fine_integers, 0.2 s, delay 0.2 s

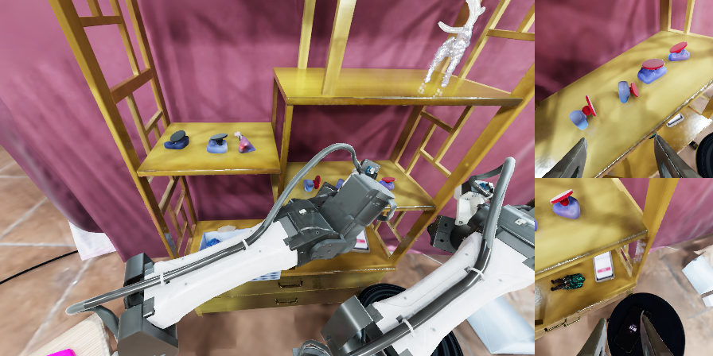R 174 -429 345, 69 -32 -65, -42 -91 0, 29. L 259 -212 381, 84 -42 -36, -52 -82 -26, 59. Camera -86 1 724, 77 -8 -63, -8 -100 3
17361,-42916,34460,26394,-5743,12175,2876,25944,-21235,38110,23340,-9065,17184,5864

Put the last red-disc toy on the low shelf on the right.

done
